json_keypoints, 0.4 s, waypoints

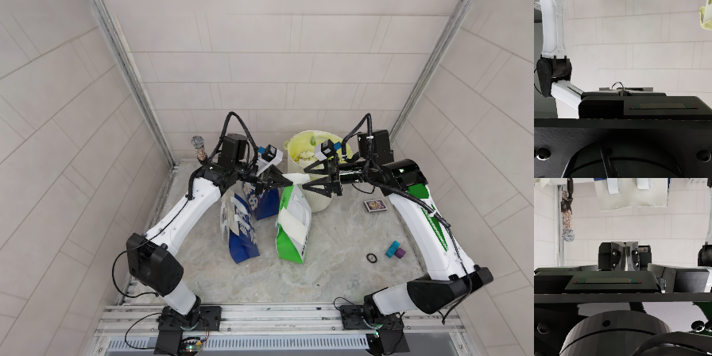R 277 -66 428, 16 92 -36, -99 17 -1, 57. L 281 -15 404, -18 -97 -16, 98 -18 1, 0. Camera -131 56 899, 65 -1 -76, -1 -100 1
{"right": {"points": [257.5, -176.5, 471.4, 314.7, -72.8, 428.2, 238.7, -59.8, 427.6]}, "left": {"points": [302.1, 101.9, 422.5, 291.0, -16.6, 404.0, 271.2, -12.9, 403.8]}}

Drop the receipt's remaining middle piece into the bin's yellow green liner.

{"right": {"points": [259.1, -164.1, 471.1, 313.3, -60.2, 429.2, 248.1, -47.8, 427.9]}, "left": {"points": [302.1, 101.9, 422.6, 290.9, -16.6, 404.0, 271.3, -13.0, 403.8]}}
